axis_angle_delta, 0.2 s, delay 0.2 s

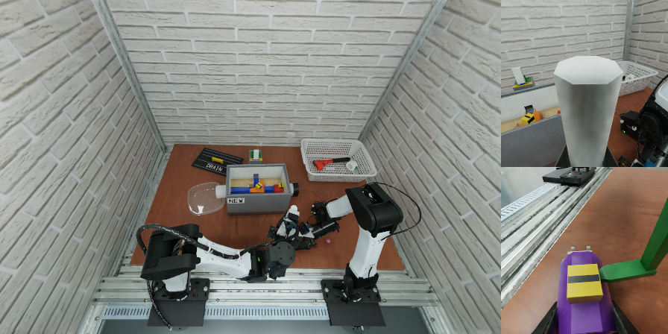R 166 -115 23, -31 86 -40, 94 34 -1, 45. L 185 -72 235, 94 -34 -4, -34 -94 -7, 20. Camera -140 71 865, 65 -1 -76, 0 -100 2

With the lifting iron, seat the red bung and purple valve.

right position: 0.0 0.0 0.0; gripper: 3.9
left position: -1.0 -1.3 -0.6; rotation: -0.33 0.36 -0.87 4.1; gripper: 0.6
